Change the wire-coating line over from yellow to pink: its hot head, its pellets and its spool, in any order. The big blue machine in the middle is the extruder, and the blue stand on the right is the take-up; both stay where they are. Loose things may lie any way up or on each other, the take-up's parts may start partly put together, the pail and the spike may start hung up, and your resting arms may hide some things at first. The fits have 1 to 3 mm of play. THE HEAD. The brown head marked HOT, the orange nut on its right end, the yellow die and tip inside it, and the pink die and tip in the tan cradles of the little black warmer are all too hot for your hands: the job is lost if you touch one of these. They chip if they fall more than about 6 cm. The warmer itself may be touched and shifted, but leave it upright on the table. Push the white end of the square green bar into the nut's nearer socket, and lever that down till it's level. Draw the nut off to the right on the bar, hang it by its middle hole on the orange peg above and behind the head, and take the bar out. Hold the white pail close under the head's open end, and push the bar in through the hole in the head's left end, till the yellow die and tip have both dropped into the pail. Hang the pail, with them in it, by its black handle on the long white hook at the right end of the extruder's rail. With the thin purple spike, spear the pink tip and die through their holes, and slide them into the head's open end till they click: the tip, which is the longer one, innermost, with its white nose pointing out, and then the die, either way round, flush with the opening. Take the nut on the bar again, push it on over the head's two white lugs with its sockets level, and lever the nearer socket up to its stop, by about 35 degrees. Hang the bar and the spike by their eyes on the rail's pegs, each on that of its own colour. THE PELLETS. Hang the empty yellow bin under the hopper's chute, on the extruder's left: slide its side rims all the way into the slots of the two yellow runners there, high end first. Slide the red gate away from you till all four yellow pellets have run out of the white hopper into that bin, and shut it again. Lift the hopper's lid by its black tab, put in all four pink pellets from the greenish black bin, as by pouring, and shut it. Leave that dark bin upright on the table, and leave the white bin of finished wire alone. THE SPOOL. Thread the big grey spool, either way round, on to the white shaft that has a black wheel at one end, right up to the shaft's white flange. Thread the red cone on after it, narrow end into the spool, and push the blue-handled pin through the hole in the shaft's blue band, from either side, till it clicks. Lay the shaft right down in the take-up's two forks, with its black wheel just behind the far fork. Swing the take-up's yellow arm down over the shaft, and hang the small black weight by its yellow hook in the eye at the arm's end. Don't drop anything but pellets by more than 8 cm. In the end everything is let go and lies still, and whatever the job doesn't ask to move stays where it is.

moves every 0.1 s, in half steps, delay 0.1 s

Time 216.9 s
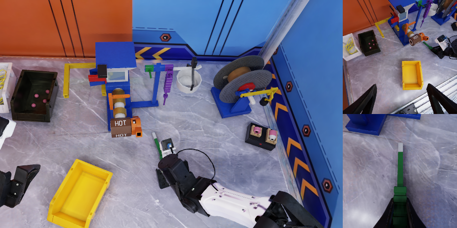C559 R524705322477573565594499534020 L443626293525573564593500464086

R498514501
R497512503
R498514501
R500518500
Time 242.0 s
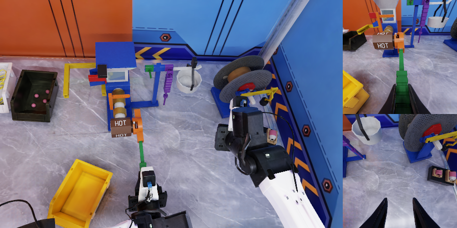C559 R566661333504574567600499495043 L506681306486530594599502514020

L515492503493500495490
L515494503495500494490
L518496503498500494490
L518496503
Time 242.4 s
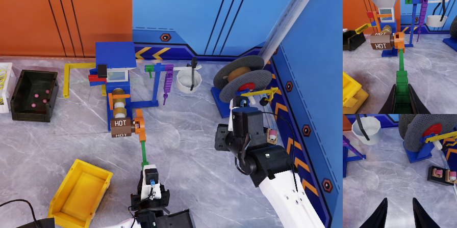C559 R566661333504574567600499495043 L508680306487532594599501514020

L520500501
L518502500
L518502500496500498490
L516502500
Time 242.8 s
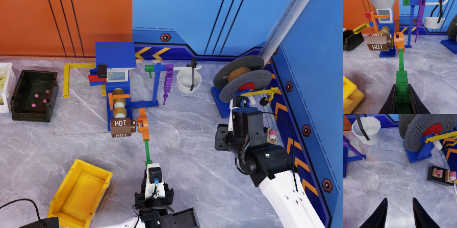C559 R566661333504574567600499495043 L511679307487532594599500514020

L510502499
L506504498
L503504497
L503504497
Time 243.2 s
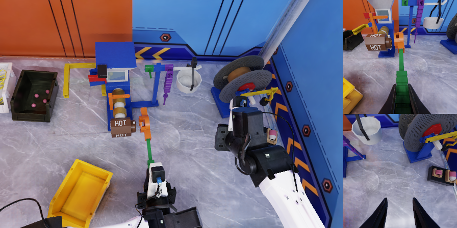C559 R566661333504574567600499495043 L512679307486532594599501514020

L503504497
L503504497
L503504497
L503504497
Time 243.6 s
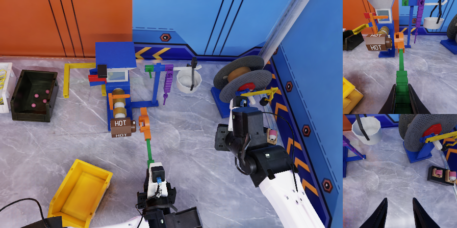C559 R566661333504574567600499495043 L512679307486532594599500515020

L502506499
L502506499
L502504499
hold
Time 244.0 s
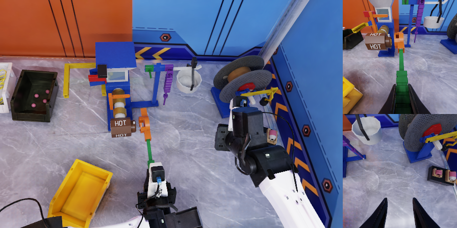C559 R566661333504574567600499495043 L512679307487533593599500514020

hold
hold
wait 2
L499468533503502497490
L497436564506506495490
